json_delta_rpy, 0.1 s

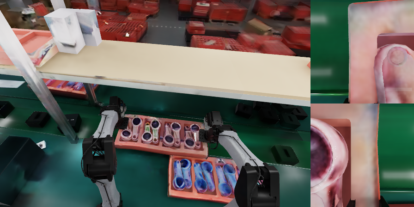R 392 -195 130, 43 -1 -90, -2 -100 0, 23. L 416 292 129, 35 -2 -93, -3 -100 1, 23. Camera -96 68 871, 70 4 -71, 9 -99 3

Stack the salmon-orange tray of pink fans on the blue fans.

{"right": {"position": {"x": -7.2, "y": -11.3, "z": -0.6}, "rotation": {"roll": 0.1, "pitch": 0.1, "yaw": 0.0}, "grip": 0.00}, "left": {"position": {"x": -7.6, "y": -11.3, "z": -0.2}, "rotation": {"roll": 0.1, "pitch": 0.1, "yaw": 0.0}, "grip": 0.00}}
